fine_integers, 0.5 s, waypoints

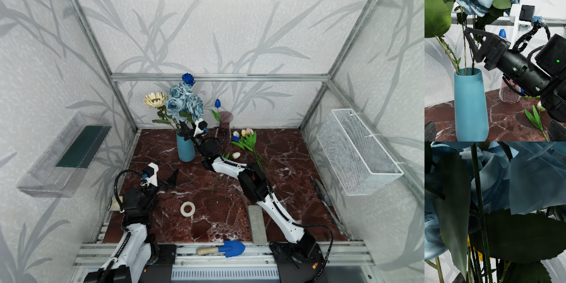R 514 174 306, 67 51 55, 68 -72 -16, 48. L 290 243 240, 88 -46 11, -46 -89 0, 95. Camera -104 56 882, 64 -1 -77, -1 -100 0
51413,17418,30617,-11970,-2790,-20702,4786,28952,24272,24031,18405,-4473,20447,9457

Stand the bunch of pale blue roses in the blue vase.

51272,18590,25537,-12965,-4334,-18497,4556,28958,24264,24020,18403,-4456,20429,9460
